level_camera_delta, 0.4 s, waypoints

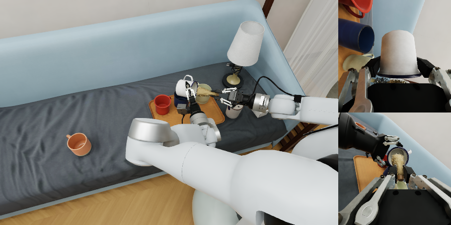R 193 747 595, -88 23 42, 23 -55 80, 19. L 90 776 652, -18 11 98, -23 -97 6, 83. Camera 974, 0 84 55, 100 0 0

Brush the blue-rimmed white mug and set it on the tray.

R511498494500500500481 L466522459481508449460
